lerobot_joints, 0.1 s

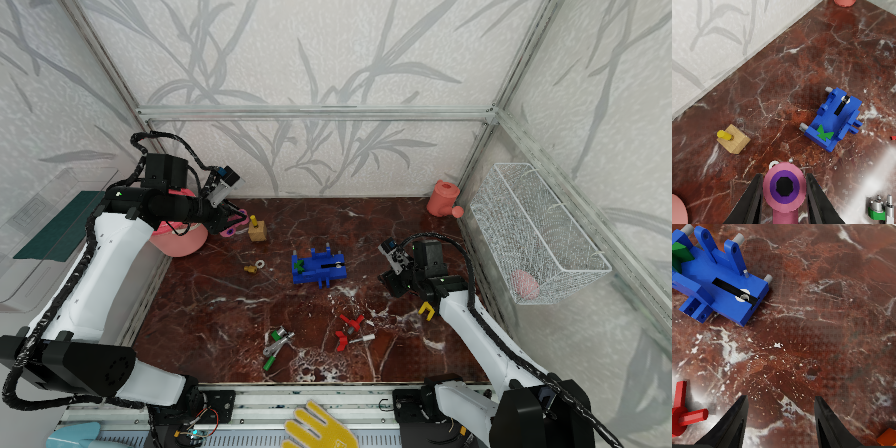R joints 8 69 43 -26 -18 -22, 309 -210 127, 55 39 -74, 58 -82 0, 50. L joints -6 91 101 -62 27 32, 384 191 308, 51 -51 -69, -72 -69 -3, 27. Camera -53 -57 797, 64 0 -77, 0 -100 0
{"right_j1.pos": 7.7, "right_j2.pos": 69.2, "right_j3.pos": 43.2, "right_j4.pos": -25.5, "right_j5.pos": -17.9, "right_j6.pos": -21.5, "right_grip.pos": 52, "left_j1.pos": -6.2, "left_j2.pos": 90.8, "left_j3.pos": 101.2, "left_j4.pos": -61.8, "left_j5.pos": 26.7, "left_j6.pos": 31.9, "left_grip.pos": 29}

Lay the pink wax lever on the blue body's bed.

{"right_j1.pos": 7.7, "right_j2.pos": 69.2, "right_j3.pos": 43.2, "right_j4.pos": -25.5, "right_j5.pos": -17.9, "right_j6.pos": -21.5, "right_grip.pos": 52, "left_j1.pos": -13.0, "left_j2.pos": 97.0, "left_j3.pos": 96.9, "left_j4.pos": -52.7, "left_j5.pos": 30.6, "left_j6.pos": 37.9, "left_grip.pos": 18}
